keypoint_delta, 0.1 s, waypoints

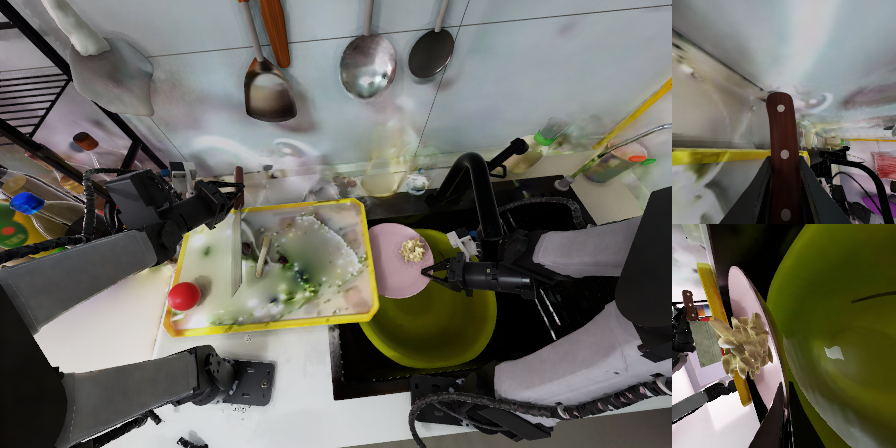R 193 569 164, -79 56 23, 54 83 -18, 5. L -242 445 323, 48 44 76, 54 -83 14, 27. Camera 551, -3 88 47, 100 4 0

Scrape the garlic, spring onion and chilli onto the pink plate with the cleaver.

R502500502503503503498495505 L491499502493512496520471505
